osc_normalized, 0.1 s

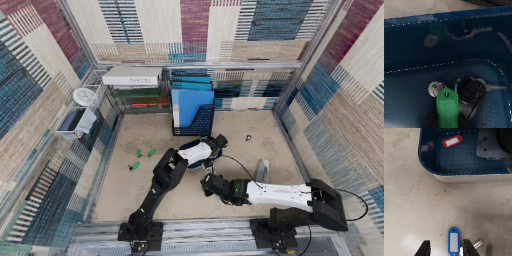R 193 -1 107, 56 38 -74, 42 -90 -15, 35. L 400 -22 20, 50 9 -86, 25 -97 5, 21. Camera -96 68 892, 62 -1 -78, -3 -100 -1

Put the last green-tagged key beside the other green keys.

[0.001, 0.002, 0.002, 0.000, 0.000, 0.000, 0.25, -0.018, 0.016, 0.066, -0.013, -0.009, -0.002, 1.00]
